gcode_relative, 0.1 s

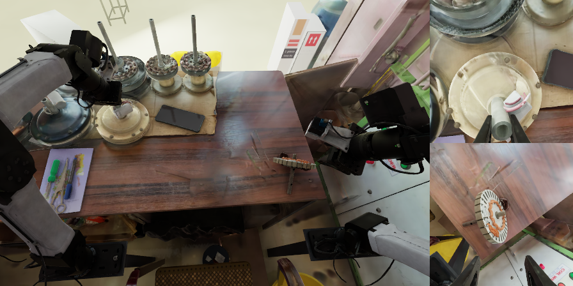R 201 -284 189, 37 19 -91, 82 -52 23, 52. L 447 313 129, 34 -4 -94, -11 -99 0, 22. Camera -26 36 652, 50 -6 -86, -6 -100 4

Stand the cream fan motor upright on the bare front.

T1 G91 G1 X5.1 Y-3.8 Z7.9 A1.2 B2.7 C-3.9 S51.9
T2 G91 G1 X0.0 Y0.0 Z0.0 A0.0 B0.0 C0.0 S4.6
